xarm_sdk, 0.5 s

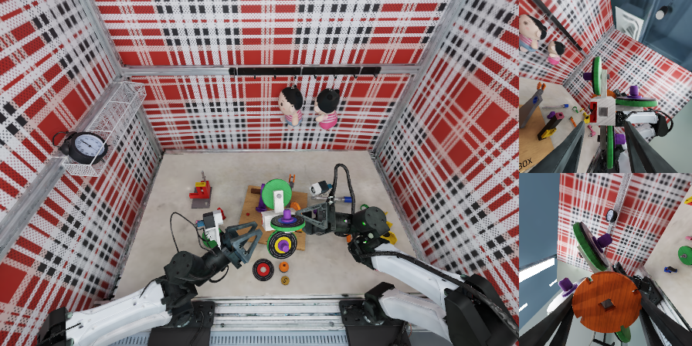R 184 -47 319, 5 98 18, 30 16 -94, 80. L 146 69 322, 52 -80 30, -73 -23 65, 55. Camera -126 56 880, 64 0 -77, -1 -100 0
right.set_servo_cartesian([183.7, -47.0, 318.6, -79.0, -16.5, -6.1])
right.set_gripper_position(725)
left.set_servo_cartesian([146.4, 68.9, 322.0, 65.3, -44.6, 50.9])
left.set_gripper_position(504)

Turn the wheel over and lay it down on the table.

right.set_servo_cartesian([183.1, -46.7, 318.5, -79.0, -16.6, -6.0])
right.set_gripper_position(355)
left.set_servo_cartesian([158.5, 50.2, 323.8, 65.7, -44.8, 49.6])
left.set_gripper_position(508)
